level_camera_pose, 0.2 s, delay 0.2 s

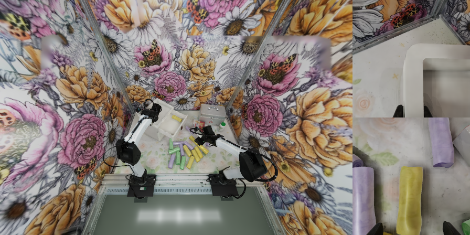R 203 812 438, -36 82 44, 75 -2 66, 63. L -257 638 515, -59 68 44, 50 -12 86, 17. Camera 901, 1 76 65, 100 -1 0
R551703359464582544575498566063 L436660379441568544550488586017

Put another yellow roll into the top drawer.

R550705360463583541575501566064 L436660379441568544550488586003
